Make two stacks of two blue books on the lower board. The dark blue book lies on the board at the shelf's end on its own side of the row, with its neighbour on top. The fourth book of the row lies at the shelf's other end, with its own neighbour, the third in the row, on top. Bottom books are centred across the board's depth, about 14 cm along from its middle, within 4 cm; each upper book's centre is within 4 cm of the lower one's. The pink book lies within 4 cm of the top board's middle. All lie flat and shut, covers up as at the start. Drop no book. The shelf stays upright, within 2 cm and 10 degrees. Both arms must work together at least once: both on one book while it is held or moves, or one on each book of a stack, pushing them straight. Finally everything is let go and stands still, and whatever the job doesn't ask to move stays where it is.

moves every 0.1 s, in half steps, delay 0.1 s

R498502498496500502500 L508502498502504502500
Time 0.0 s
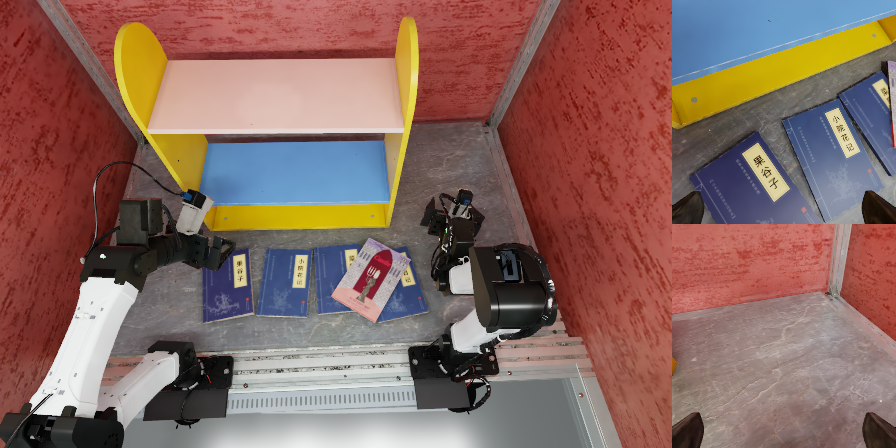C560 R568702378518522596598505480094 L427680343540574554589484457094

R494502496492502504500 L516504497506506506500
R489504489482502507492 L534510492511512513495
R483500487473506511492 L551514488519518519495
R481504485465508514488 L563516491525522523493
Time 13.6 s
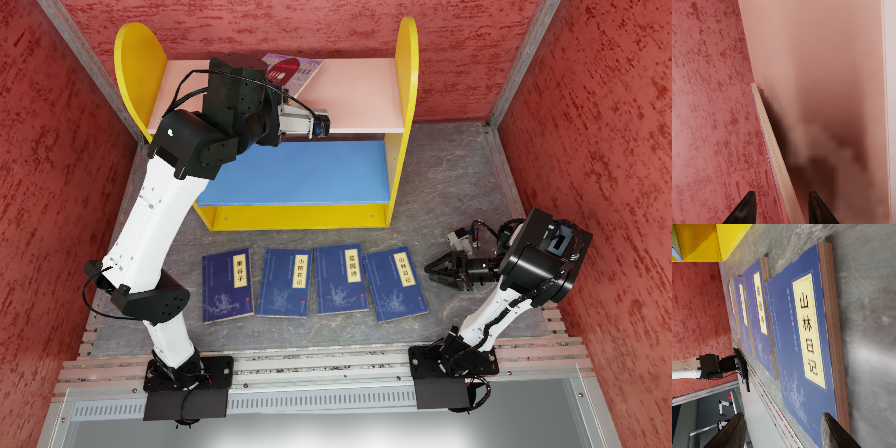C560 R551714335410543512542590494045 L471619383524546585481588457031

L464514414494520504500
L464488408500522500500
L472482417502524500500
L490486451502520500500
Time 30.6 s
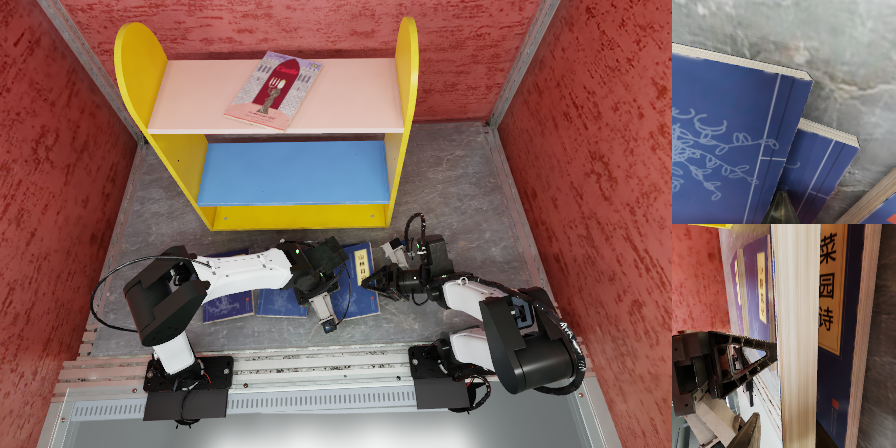C560 R511715327410543508543590500022 L487726326521597508408523469000

R501502512506500500489 L479486485
R504498510506500500488 L453472470
R506500508502502498489 L432462457
R508488508500502496489 L418450450
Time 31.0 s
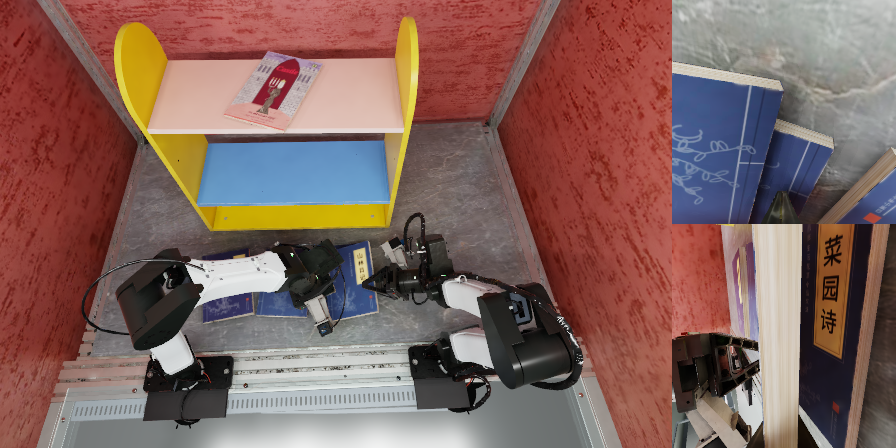C560 R511715327410542507542591503012 L483726324522597508408523469000

R510478508500504498489 L416446448
R512466509 L422454452
R512458507 L430464456
R508458508506498500490 L450480467496504506500
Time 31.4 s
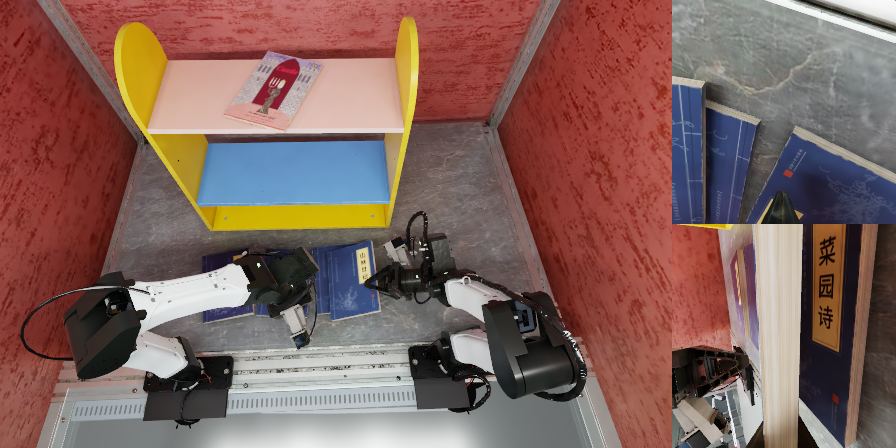C560 R513713327410544508544590499012 L472718317524597509409526469000

R504460510510496500490 L463488476496504506500
R502470508510496502490 L475496485496504506500
R500476508512496503490 L481498487
R498478510512496505490 L486496491
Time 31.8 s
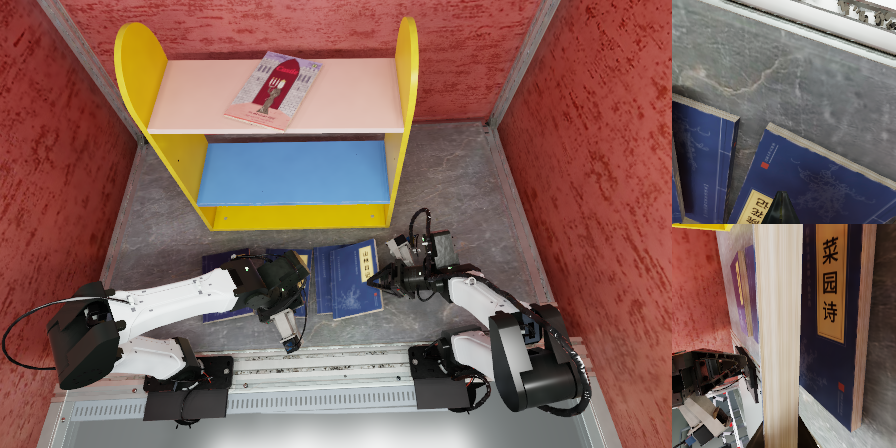C560 R514711327411546507545589496012 L468716314523597508408524469000

R495476514514496505490 L488494491
R495474516516498505490 L488494493
R495474516516498505490 L488494493
R495476516516498505490 L490494494
